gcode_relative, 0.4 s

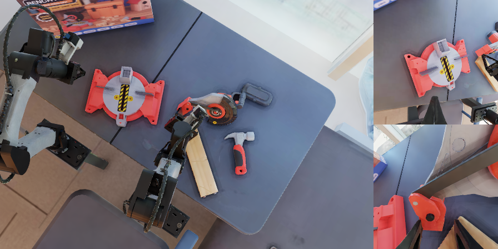R 328 -102 41, 76 33 -57, 3 -88 -47, 44. L 229 222 201, 42 -31 -86, 10 -92 38, 0. Camera 75 -276 1355, 17 11 -98, 55 -83 0

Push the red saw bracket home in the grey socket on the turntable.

T1 G91 G1 X2.2 Y-0.2 Z-1.3 A-0.1 B-0.2 C0.1 S45.2
